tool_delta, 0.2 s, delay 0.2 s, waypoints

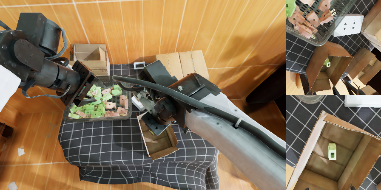R 22 469 180, -18 97 19, 74 1 67, 38. L -146 372 234, 41 88 25, 60 -47 65, 44. Camera 628, -3 86 51, 100 4 0

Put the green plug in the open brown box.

R500500491498503501501 L500500500500500499501
